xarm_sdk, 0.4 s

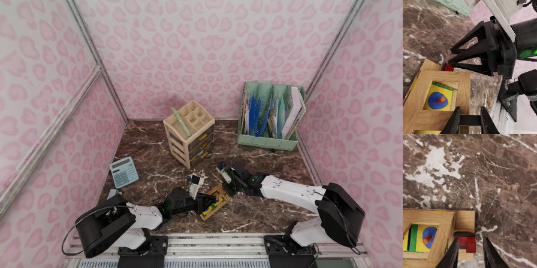R 241 -61 75, 39 31 -87, 63 -78 0, 33. L 164 17 100, 31 -90 -31, -57 -44 69, 26. Camera -117 55 887, 64 1 -77, 0 -100 -1
right.set_servo_cartesian([241.0, -60.8, 74.9, 179.8, -29.9, 39.3])
right.set_gripper_position(293)
left.set_servo_cartesian([163.6, 17.5, 99.5, 114.0, -40.5, 2.9])
left.set_gripper_position(229)

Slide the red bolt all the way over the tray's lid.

right.set_servo_cartesian([241.1, -60.7, 75.0, 179.8, -30.0, 39.3])
right.set_gripper_position(296)
left.set_servo_cartesian([152.6, 9.2, 74.5, 135.6, -54.4, -11.5])
left.set_gripper_position(168)
